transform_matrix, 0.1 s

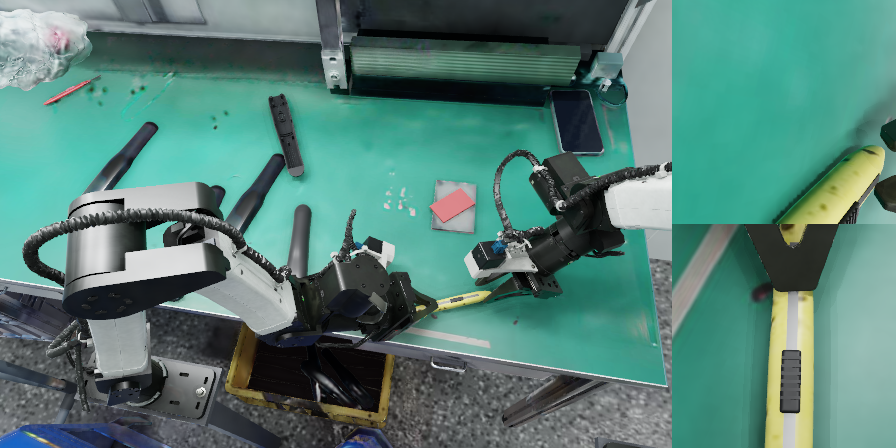R 222 -114 27, -31 61 -73, 90 43 -3, 26. L 186 -31 20, 37 -76 -53, 24 -48 85, 0. Camera -83 -2 717, 48 17 -86, 19 -98 -9
right matrix: -0.292 0.904 -0.313 0.222 0.667 0.427 0.611 -0.114 0.685 -0.031 -0.728 0.027; gripper: 0.026
left matrix: 0.898 0.236 0.371 0.186 0.440 -0.476 -0.762 -0.031 -0.003 0.847 -0.531 0.020; gripper: 0.000

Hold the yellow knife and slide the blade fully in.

right matrix: -0.301 0.904 -0.303 0.222 0.649 0.427 0.629 -0.111 0.699 -0.008 -0.715 0.035
left matrix: 0.898 0.251 0.361 0.183 0.440 -0.513 -0.737 -0.025 0.000 0.821 -0.571 0.009
